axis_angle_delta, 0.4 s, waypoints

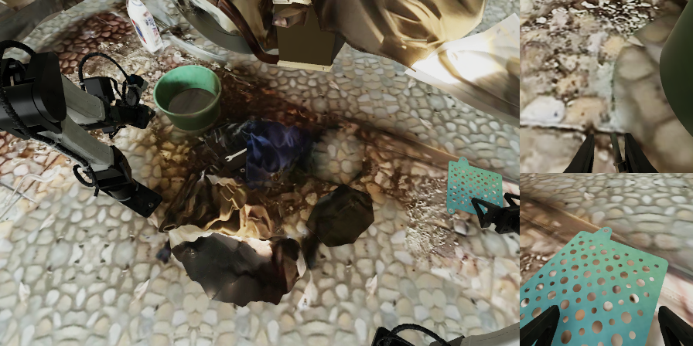R 471 -463 15, 67 58 -46, 63 -77 -5, 93. L 245 540 13, 71 13 -69, 17 -99 -1, 28. Camera -86 -83 718, 40 25 -88, 50 -86 -2

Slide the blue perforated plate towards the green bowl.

right position: -1.3 3.9 -1.4; rotation: 0.34 0.94 0.01 4.7; gripper: 9.4
left position: -0.4 -0.4 -0.9; rotation: -0.60 0.77 0.21 1.9; gripper: 2.8
